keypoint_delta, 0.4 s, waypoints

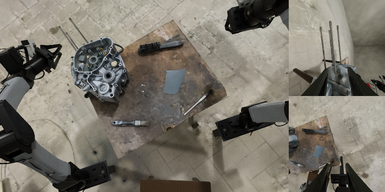R 227 580 384, -16 94 31, 97 8 25, 40. L -431 729 410, 47 43 77, 41 -88 24, 47. Camera 843, -9 96 27, 100 10 0

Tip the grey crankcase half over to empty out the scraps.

R526468484501491524490486529 L498527512506487498523484502
